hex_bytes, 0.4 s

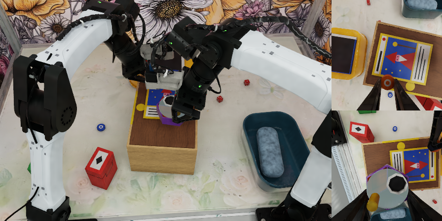R 33 594 474, -35 94 6, 16 0 99, 76. L -49 625 607, 46 89 4, 14 -3 -99, 26. Camera 813, 0 79 61, 100 0 0

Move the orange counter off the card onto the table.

77C9D17AC73B8449CA9F66676347B88F383871FFFF
